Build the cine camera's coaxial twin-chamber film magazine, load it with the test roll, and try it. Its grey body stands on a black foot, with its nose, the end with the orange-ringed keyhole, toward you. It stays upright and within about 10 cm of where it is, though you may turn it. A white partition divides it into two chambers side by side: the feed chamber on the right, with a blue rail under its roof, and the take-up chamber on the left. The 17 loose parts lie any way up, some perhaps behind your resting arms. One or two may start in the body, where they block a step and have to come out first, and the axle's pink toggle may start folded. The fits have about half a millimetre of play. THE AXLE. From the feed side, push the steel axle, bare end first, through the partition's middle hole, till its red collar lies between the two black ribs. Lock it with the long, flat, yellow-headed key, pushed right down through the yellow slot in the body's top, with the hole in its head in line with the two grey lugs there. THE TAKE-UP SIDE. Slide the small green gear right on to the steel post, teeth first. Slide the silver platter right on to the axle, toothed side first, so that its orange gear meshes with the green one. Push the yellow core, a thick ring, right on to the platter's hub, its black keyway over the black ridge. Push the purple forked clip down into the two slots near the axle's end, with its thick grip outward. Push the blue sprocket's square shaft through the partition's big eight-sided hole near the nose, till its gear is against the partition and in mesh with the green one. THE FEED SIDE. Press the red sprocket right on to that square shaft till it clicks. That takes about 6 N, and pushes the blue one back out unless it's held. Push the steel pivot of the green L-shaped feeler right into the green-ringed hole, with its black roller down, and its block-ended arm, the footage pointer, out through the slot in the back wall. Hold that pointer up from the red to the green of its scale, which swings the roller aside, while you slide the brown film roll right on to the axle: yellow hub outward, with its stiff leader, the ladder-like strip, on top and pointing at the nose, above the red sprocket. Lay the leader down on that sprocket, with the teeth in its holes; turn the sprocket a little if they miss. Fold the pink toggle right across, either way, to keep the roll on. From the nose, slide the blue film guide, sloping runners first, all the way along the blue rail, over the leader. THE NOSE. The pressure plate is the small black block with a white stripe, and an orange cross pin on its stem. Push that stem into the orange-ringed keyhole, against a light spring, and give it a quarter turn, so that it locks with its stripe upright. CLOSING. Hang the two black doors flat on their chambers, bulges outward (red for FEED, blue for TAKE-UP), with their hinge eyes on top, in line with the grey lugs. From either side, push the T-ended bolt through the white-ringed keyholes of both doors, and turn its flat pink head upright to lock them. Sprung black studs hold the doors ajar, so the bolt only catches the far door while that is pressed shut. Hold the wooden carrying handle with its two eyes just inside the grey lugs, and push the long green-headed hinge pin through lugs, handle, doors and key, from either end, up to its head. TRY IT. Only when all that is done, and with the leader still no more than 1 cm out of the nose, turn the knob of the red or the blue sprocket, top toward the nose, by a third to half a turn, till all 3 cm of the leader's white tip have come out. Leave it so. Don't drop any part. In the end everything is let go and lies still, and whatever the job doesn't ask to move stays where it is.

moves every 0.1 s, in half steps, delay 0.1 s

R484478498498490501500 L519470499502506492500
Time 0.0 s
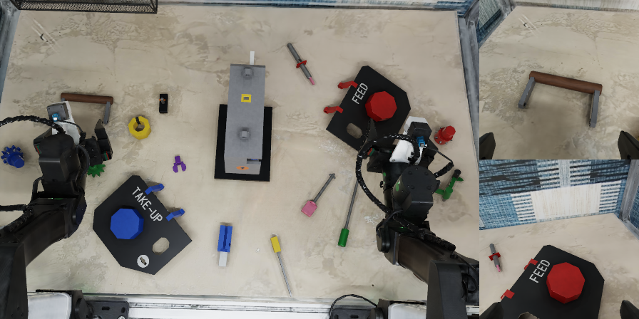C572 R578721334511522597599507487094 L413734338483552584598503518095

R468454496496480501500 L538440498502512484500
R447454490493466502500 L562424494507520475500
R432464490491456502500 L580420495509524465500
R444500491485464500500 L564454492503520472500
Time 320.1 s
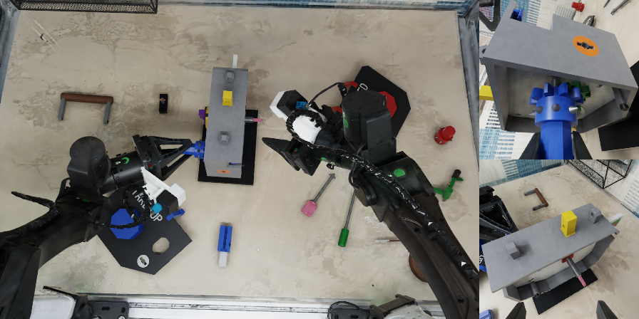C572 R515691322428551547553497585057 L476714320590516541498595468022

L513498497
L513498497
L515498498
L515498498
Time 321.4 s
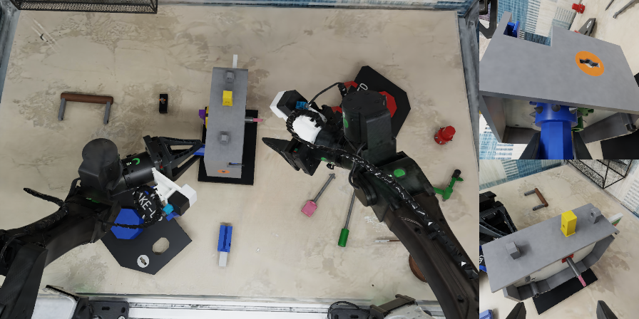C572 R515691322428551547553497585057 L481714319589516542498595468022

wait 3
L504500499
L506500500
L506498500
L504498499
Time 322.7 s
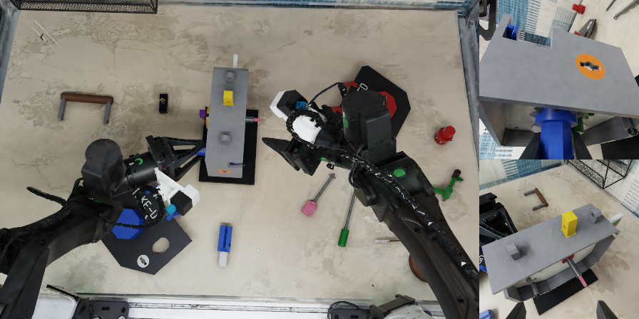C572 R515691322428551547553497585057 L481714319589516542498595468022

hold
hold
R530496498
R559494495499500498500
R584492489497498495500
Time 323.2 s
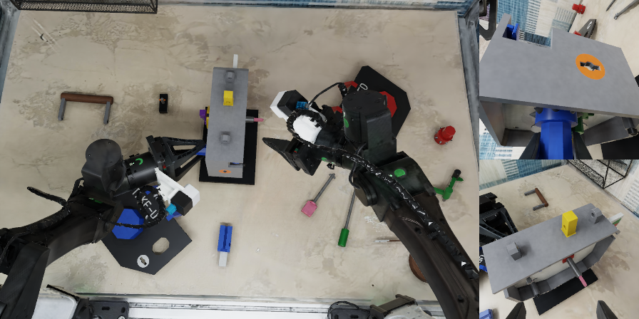C572 R518692323429552547554497584057 L481714319589516542498595468022

R560490483
R553482471501492498500
R556478467501490498500
R571474465500492500500
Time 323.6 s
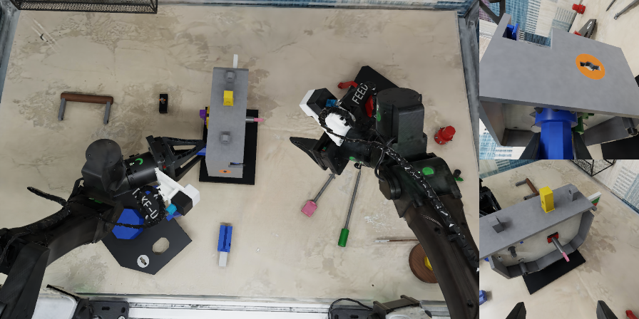C572 R530692322431554548556498583057 L482714319589516542498595468022

R579476476499500498500
R576486481495502497500
R570492486492504498500
R571504496489508495500
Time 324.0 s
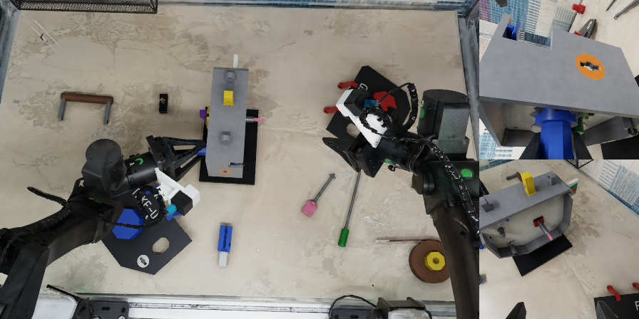C572 R545689321435556552561497579057 L482714319589516542498595468022

R571518507485512494500
R570528517481514493500
R571536521477518492500
R574538524478520488500
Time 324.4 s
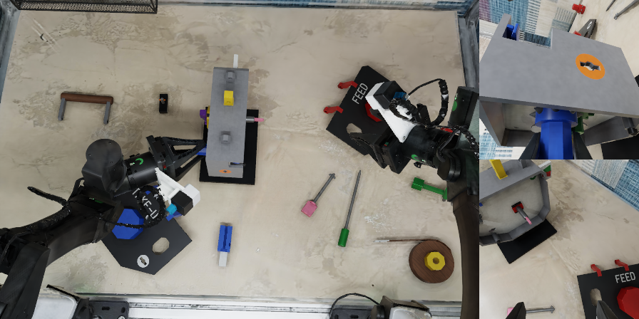C572 R557692324442562553568500574057 L482714319589516542498595468022

R574538524479522486500
R578540525477522486488
R580544526477524486488
R579546523477524486493
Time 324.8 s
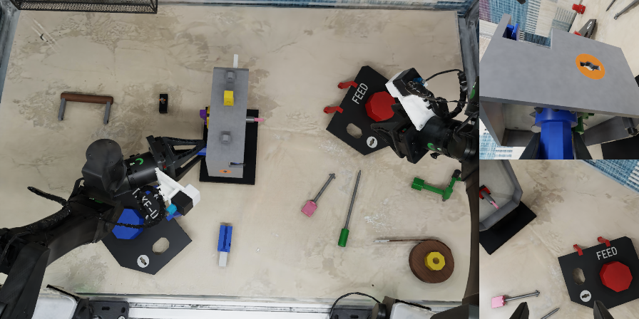C572 R568697330452570554576502565046 L482714319589516542498595468022

R578550519475524485500
R580550517475524485500
R580548517475524485500
R584552512475524485500
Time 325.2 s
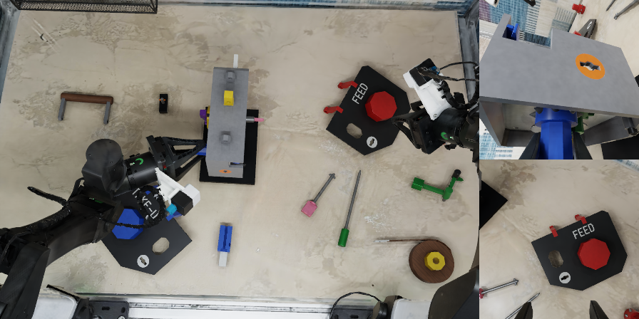C572 R580704334464578551583502555046 L482714319589516542498595468022

R582554510475526487500
R583554506475526487500
R582554503473526486500
R583556499473526486500
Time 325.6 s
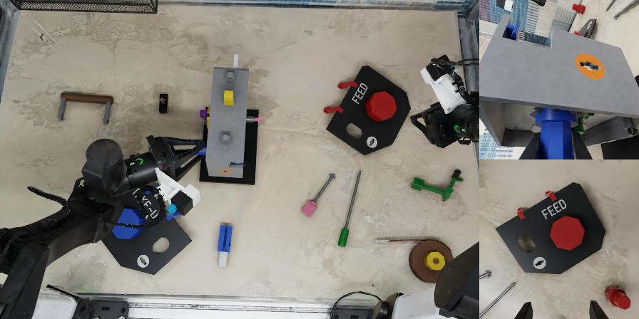C572 R592711336475585546589501545046 L482714319589516542498595468022

R582556497472526488500
R583558491472526488500
R582558489474524489500
R574554487476522489500
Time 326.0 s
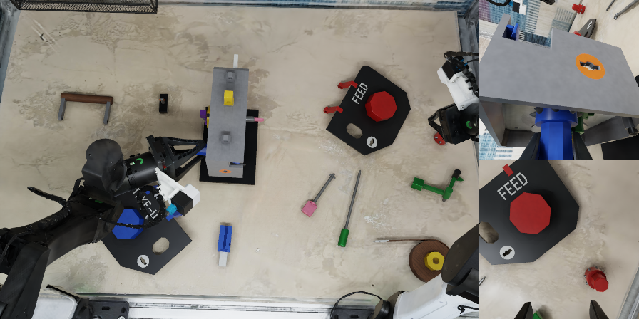C572 R605719337486591540594499535046 L482714319589516542498595468022

R556542486479518492500
R540540488483514495500
R531538492485512496500
R527540493486510496500
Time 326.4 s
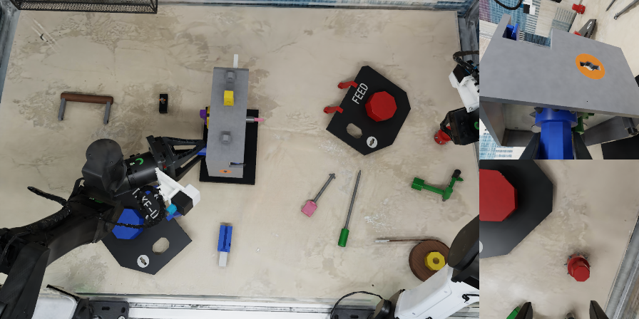C572 R611725336492594534596498529046 L482714319589516542498595468022

R526538495488510497500
R524532496490508497500
R522528496492508498500
R520528495492508498500
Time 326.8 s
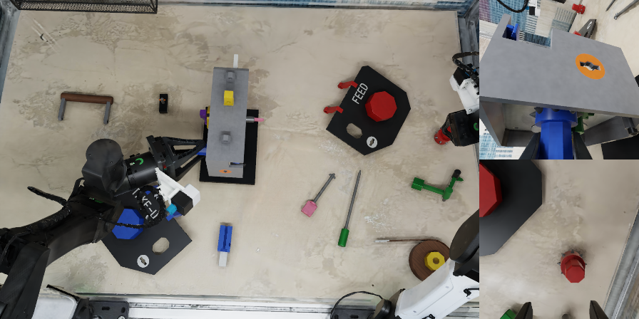C572 R614729336494595531596497526046 L482714319589516542498595468022

R520526495492508500500
R518530494492508500500
R516528494492506500500
R512520495492506500500
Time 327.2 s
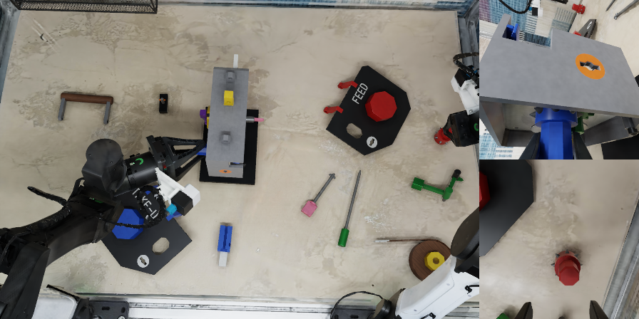C572 R616731337496595530597497525046 L482714319589516542498595468022

R508516494494504500500
R508514494494504500500
R506512493494504500500
R506512493493504502500
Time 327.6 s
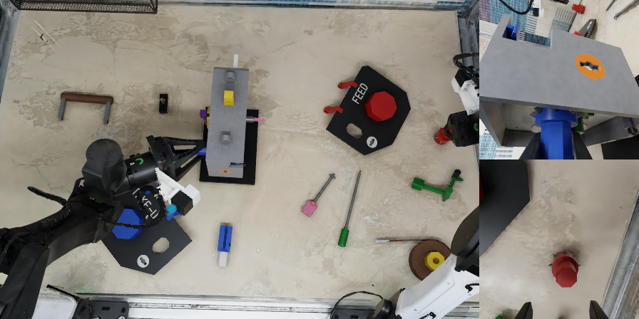C572 R616732337496595530597496524046 L482714319589516542498595468022

R506510493495504503500
R503506495
R502502494
R497500495
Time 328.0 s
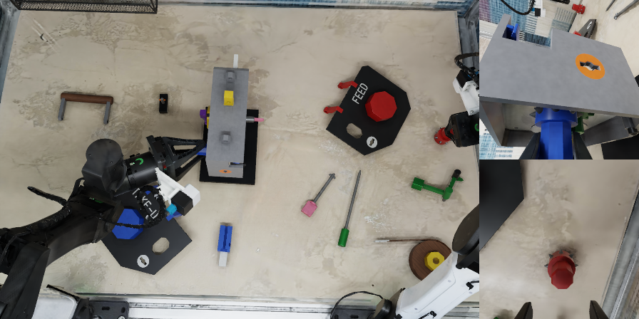C572 R617733337496596529597497523046 L482714319589516542498595468022

R497500497
hold
hold
hold
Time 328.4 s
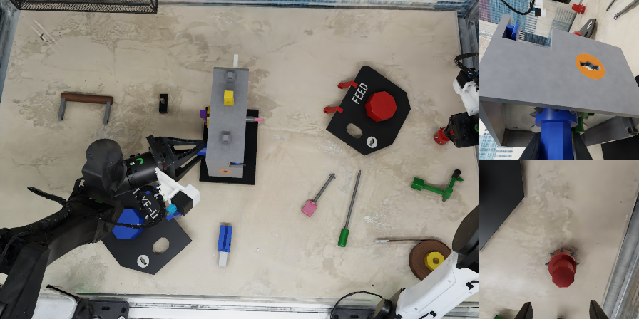C572 R617733336496596528597498522046 L482714319589516542498595468022

hold
R496516507498498499500
R494530515496496501500
R494534515
R496534515
R495526517
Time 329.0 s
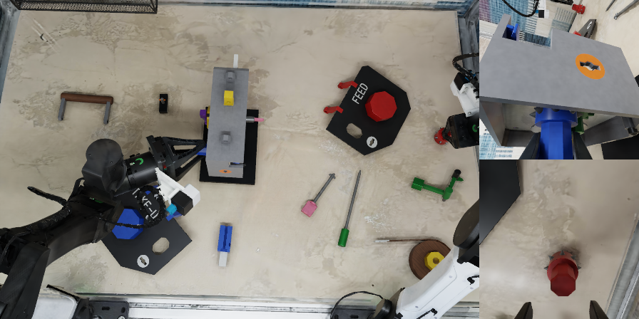C572 R617738336494597524597500522046 L482714319589516542498595468022

R495524517501498498500
R495524517
R496522515
R496520515
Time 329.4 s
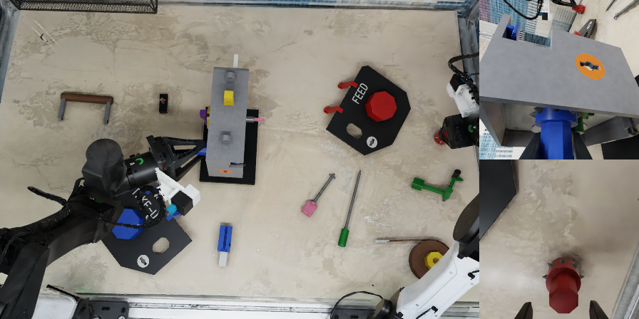C572 R617741337494597523597501523046 L482714319589516542498595468022

R496518515
R494520515
R493518512
R492516508
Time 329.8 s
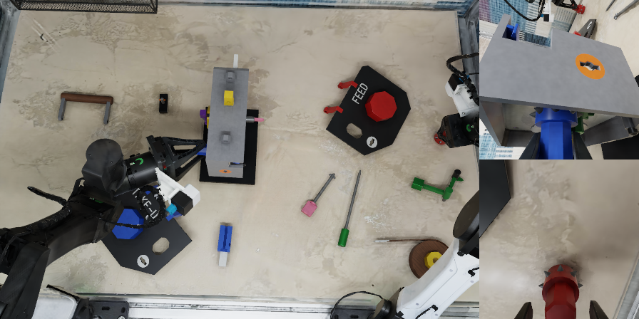C572 R617743339495597525597500522046 L482714319589516542498595468022

R493512504
R493510502
R493512502
R493512502
R494510500
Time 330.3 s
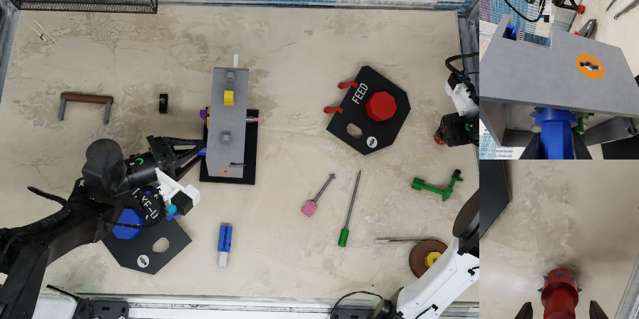C572 R617743340495597525597499523046 L482714319589516542498595468022

R494510498
R495508497
R499504498
hold
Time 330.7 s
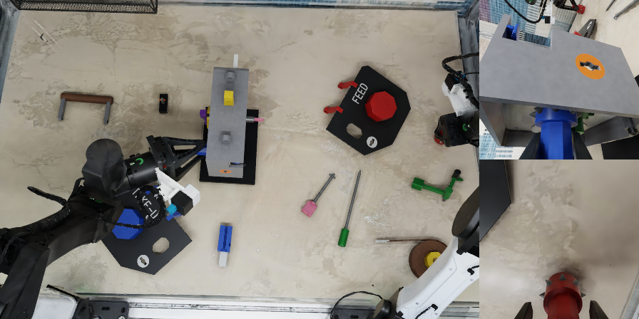C572 R616744340495597525597499523046 L482714319589516542498595468022

hold
R500500500499500502460
R500500500499498502460
R500498500499498502474
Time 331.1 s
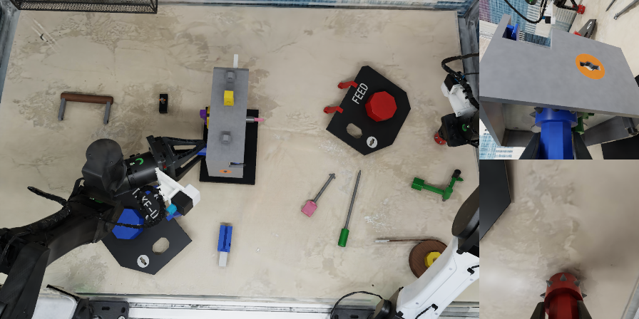C572 R616744340495597525597499523022 L482714319589516542498595468022

R500498500500500500478
R499498502500500500478
R501498502500500500478
R501476502
R499454502
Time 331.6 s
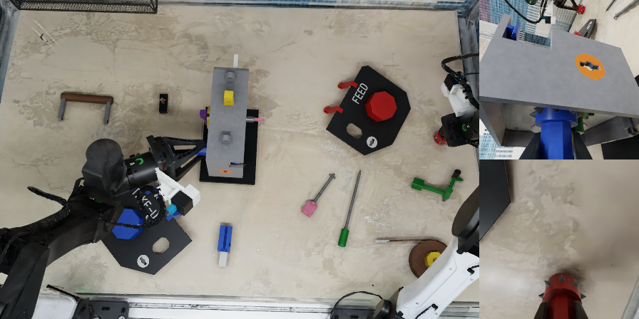C572 R616744340495597524597499523022 L482714319589516542498595468022

R499432502
R500418500
R499434498
R498452493
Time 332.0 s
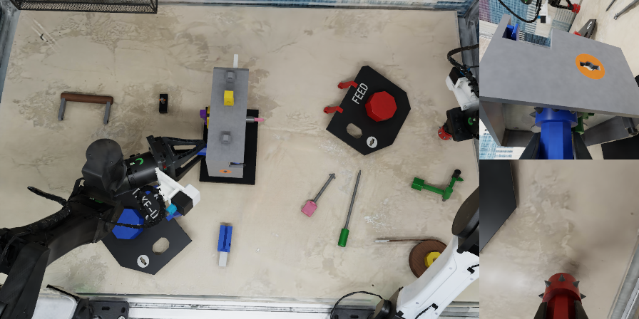C572 R617737341495597524597500523022 L482714319589516542498595468022

R496466491
R497468495
R500466500
R500466500507500498490
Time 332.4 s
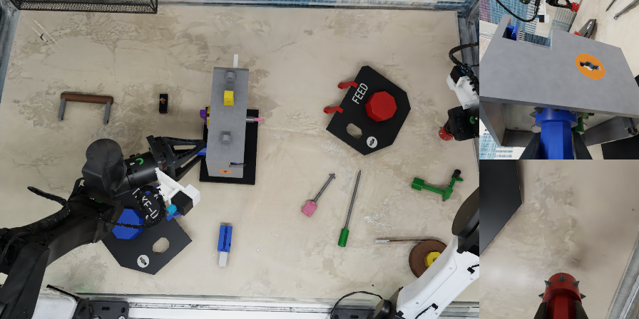C572 R616737340493597521597502523022 L482714319589516542498595468022

R501466502507500498490
R503468505507500496490
R503478505505500497490
R501490502
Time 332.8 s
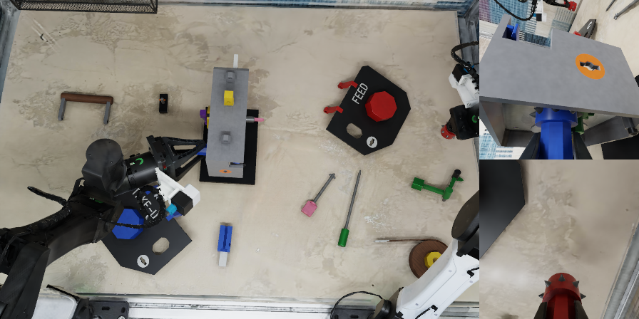C572 R616733340495597524597499523022 L482714319589516542498595468022

hold
R500504500
R500504500
R500504500
R500504500
R500504500
R500504500
R500504500
hold
R500504500
R483506516510510509490
R464506534519520515490
